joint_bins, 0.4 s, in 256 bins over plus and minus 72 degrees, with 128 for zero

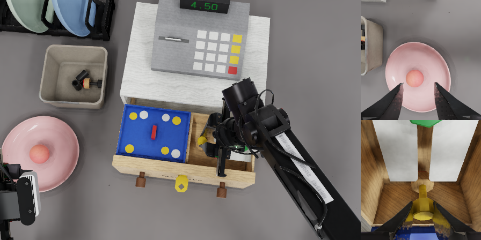R joints 26 106 90 -56 -26 124, 338 -51 122, 3 47 -88, -100 6 0, 22. L joints 12 56 65 -74 16 95, 215 302 201, 41 -17 -90, -91 -11 -40, 32. Camera 160 5 907, 28 0 -96, 6 -100 2

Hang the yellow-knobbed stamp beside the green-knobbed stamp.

124 128 126 128 123 125 0 128 128 128 128 128 128 95
